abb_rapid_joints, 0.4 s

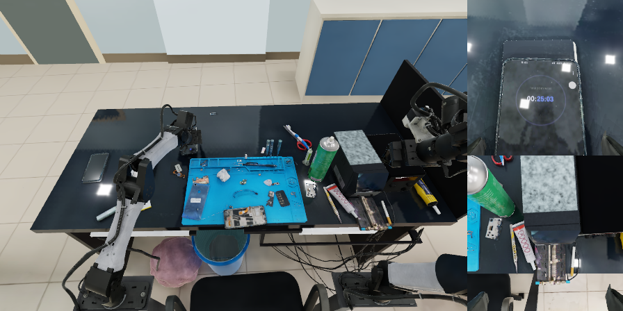R joints -13 77 99 -84 -5 -12, 275 -445 309, 49 -2 -87, 1 -100 2, 92. L joints -17 155 137 -34 -13 -18, 642 243 25, 66 5 -75, 9 -100 2, 88. Camera -126 17 821, 64 1 -77, -1 -100 -2
T_ROB_R: MoveAbsJ [-12.8,76.9,99.2,-83.8,-5.2,-12.1], vmax, fine, tool0;
T_ROB_R: g_MoveTo 91.8;
T_ROB_L: MoveAbsJ [-17.0,155.0,137.3,-33.8,-13.3,-18.0], vmax, fine, tool0;
T_ROB_L: g_MoveTo 87.8;

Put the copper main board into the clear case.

T_ROB_L: MoveAbsJ [-17.0,152.2,136.0,-34.0,-13.3,-17.9], vmax, fine, tool0;
T_ROB_L: g_MoveTo 88.9;
